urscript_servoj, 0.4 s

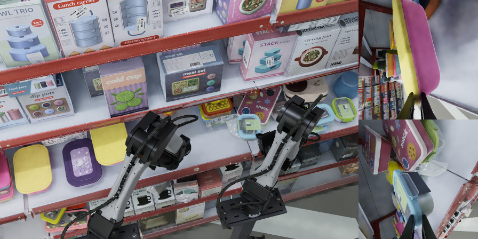R joints -51 115 16 44 -46 43, 259 -360 165, 81 14 -57, -56 -11 -82, 12. L joints -48 145 73 -37 -63 -31, 327 95 132, 56 71 -43, -12 -44 -89, 11. Camera -423 113 1562, 50 -13 -85, -25 -97 0
servoj([-0.8920, 2.0151, 0.2853, 0.7691, -0.7980, 0.7549]) # right
rq_move(221) # right
servoj([-0.8313, 2.5282, 1.2734, -0.6451, -1.1018, -0.5423]) # left
rq_move(225) # left

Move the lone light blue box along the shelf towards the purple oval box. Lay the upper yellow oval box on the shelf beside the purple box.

servoj([-0.7447, 2.2217, 0.3680, 0.7889, -0.9324, 0.6308]) # right
rq_move(255) # right
servoj([-0.8979, 2.6701, 1.4708, -1.0053, -1.0869, -0.6993]) # left
rq_move(255) # left
